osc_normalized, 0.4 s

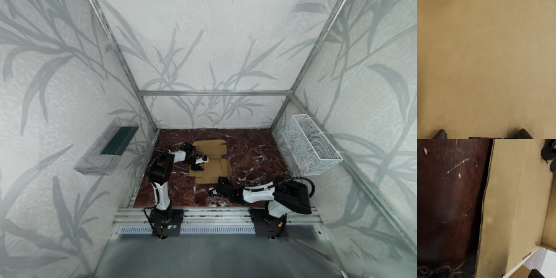R 201 -37 34, 71 27 -65, 60 25 76, 56. L 331 97 16, 1 -68 -74, -100 -1 0, 55. Camera -116 47 878, 64 0 -77, 0 -100 -1

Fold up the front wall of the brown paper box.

[0.059, 0.000, -0.002, -0.001, -0.003, 0.007, -0.23, 0.000, 0.000, 0.000, 0.000, 0.000, 0.000, -0.22]
